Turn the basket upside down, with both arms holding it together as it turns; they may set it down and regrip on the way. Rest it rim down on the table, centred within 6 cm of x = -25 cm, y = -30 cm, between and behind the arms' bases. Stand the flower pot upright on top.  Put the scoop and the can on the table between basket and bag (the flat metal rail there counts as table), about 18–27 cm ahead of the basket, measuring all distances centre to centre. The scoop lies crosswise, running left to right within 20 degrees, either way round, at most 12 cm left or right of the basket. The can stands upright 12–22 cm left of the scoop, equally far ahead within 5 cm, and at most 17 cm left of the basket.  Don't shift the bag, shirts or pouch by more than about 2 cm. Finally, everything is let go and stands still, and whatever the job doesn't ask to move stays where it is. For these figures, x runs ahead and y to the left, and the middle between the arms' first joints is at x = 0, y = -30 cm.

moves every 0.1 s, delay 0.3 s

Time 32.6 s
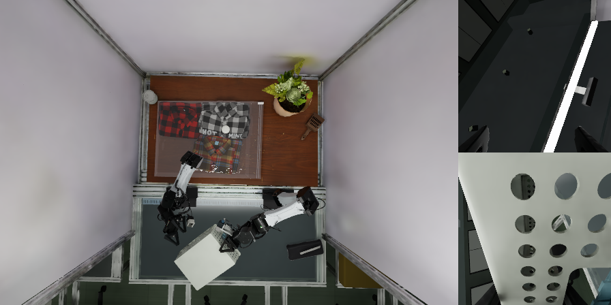C587 R493779142428526436521596516049 L449746164557445439543457579085

R522500507494480513490 L466486500496509481500
R518496505494483512490 L474488502496505483500
R519498504495482512490 L474488505495505483500
R521499504495482513490 L470488506494507483500
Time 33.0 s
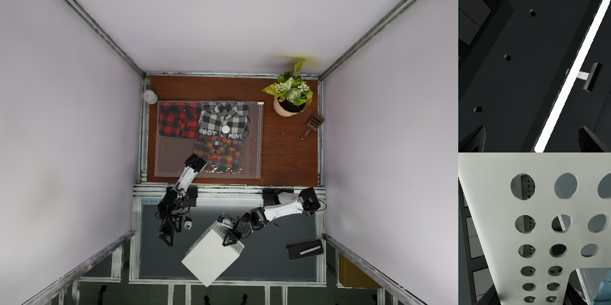C587 R497788146437525427521597516049 L442741165545436438546457578090

R524507507496480512490 L465488507493509482500
R520504505497483511490 L471490506494506484500
R521506504497483511490 L471491506494504483500
R522510505498482511490 L468491508494505482500
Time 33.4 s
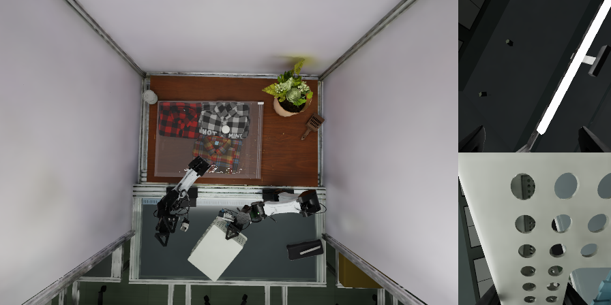C587 R501796151444524421519597516049 L436738166533429438547455576090

R525519508498482509490 L463491509493507481500
R522515506498484507490 L468494507494505483500
R521518502498485507490 L467494510492504483500
R520521500498485508490 L464494513491505482500
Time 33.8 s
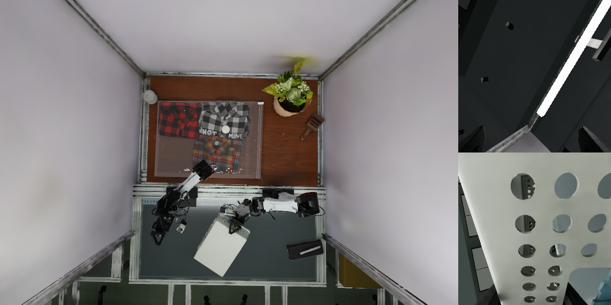C587 R505803156451523416516597517049 L430735169521423440549455575090

R519526501499486507490 L461494515490507481500
R516524500498488507490 L458495521488506479500
R512517497497489508490 L456495525486507478500
R511513495497491505490 L461497522488505481500
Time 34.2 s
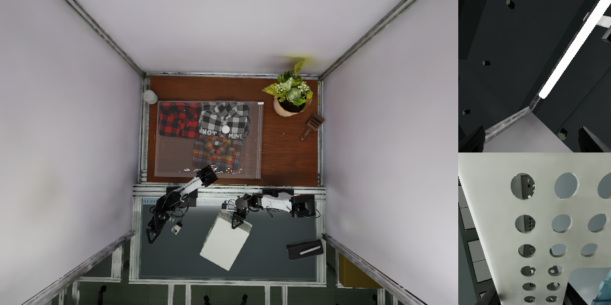C587 R509813159457524413515597520049 L422733171506418443550453573090

R511507495497493502490 L461498524486504481500
R511504495497494500490 L459500528485504480500
R511504496497495499490 L463501526486504482500
R511508497497495499516 L462503530485505482500
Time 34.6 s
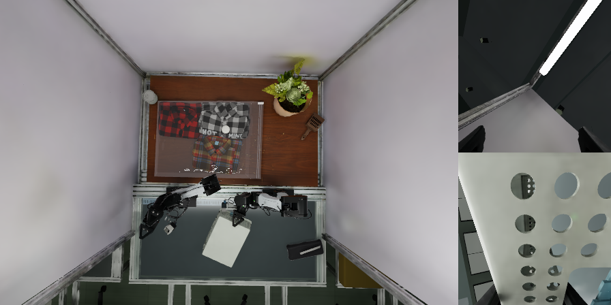C587 R510819160460522411507598521049 L412731177489413452551453572090

R511512497497495498516 L459504533484505482500
R511513497497495498515 L460505532485505482500
R510513498498495498500 L459507535484504482500
R510512499498495500500 L463508537483504483500
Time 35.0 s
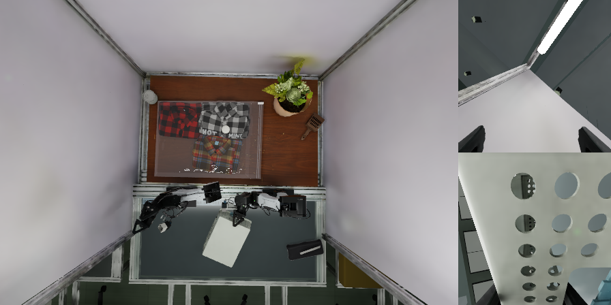C587 R510820160460521411506598521056 L404730184475410463552456573090

R510512499498495500500 L465508537483504484500
R511513499497495499500 L465510539483504484500
R511513498497495499500 L466510542482504485500
R510512498497495500500 L468510543483505486500
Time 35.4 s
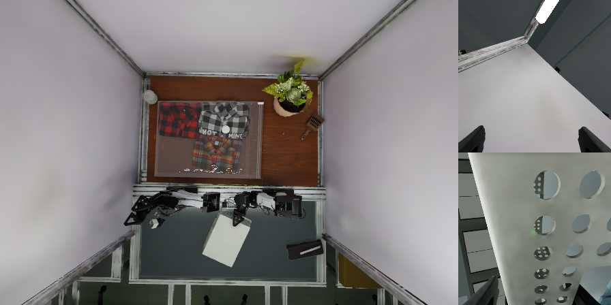C587 R510824160461522411507598521064 L395731194461411476553457573090

R510511498497496500500 L471511545482505487500
R510510499497496500500 L475510545483505488500
R510510499497496500500 L479508543483504489500
R510507498497495500500 L484504532486502493500
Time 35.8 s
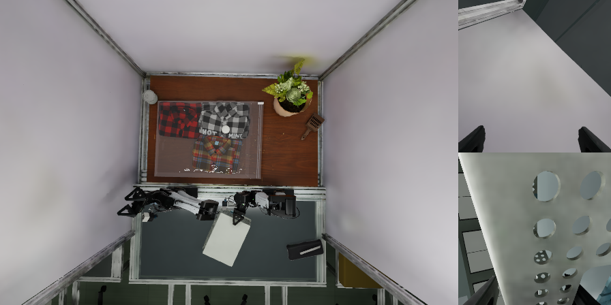C587 R511828161461522411508597521064 L386734205447415492554459573090

R511506498497495500500 L487503527488500494500
R511504497497495500500 L490503525489501496500
R511505498497495499500 L492503525490502496500
R511506498497495499500 L493502520492501497500
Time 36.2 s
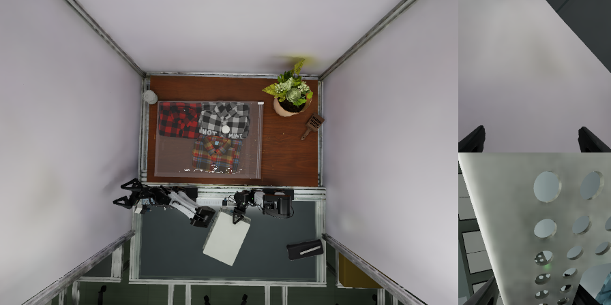C587 R511831161461522411507598521064 L379738216438422506555462575090

R511505498497495499500 L495500518493501497500
R511504497498496499500 L496499515494500498500
R511503497498496499500 L496499513494500498500
R511503497498496498500 L495499511495499498500
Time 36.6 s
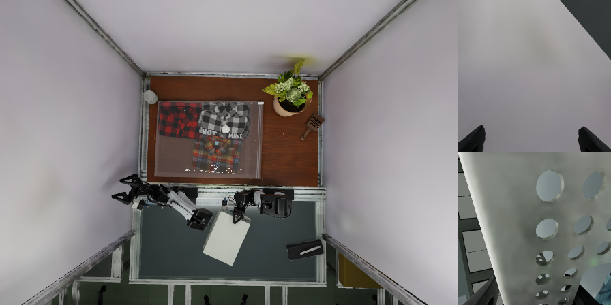C587 R511832161461521410506598521064 L377740222435426514556465575090

R511504497498496498500 L495499511495500498500
R511505497498496498500 L496499511495500499500
R511505497498496498500 L497498508496499499500
R511504497497496498500 L498497507497499500500
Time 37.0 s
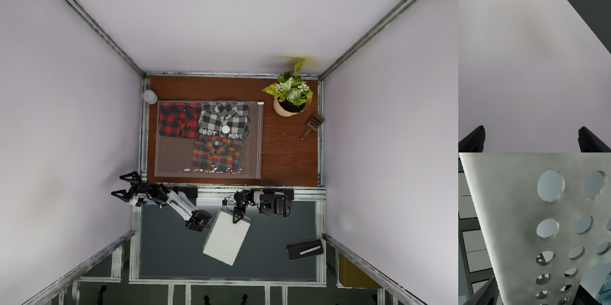C587 R511833161461521410506598521064 L376741226433428518556466576090

R511504497497496497500 L499496505
R512504497497496497500 L499496503
R510504498498496497500 L500495502
R507503499498498497500 L501494501
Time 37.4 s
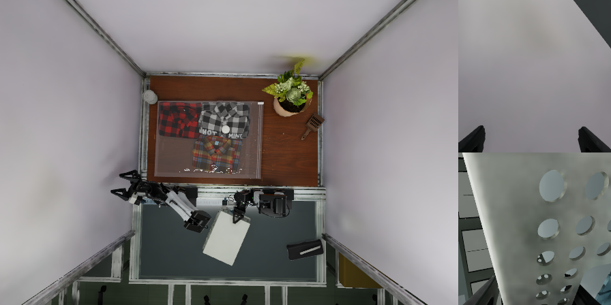C587 R511833161461521410505598521064 L375742228432430520556467576090

R504502500 L501495501
R503502500 L501497501
R501501500
hold
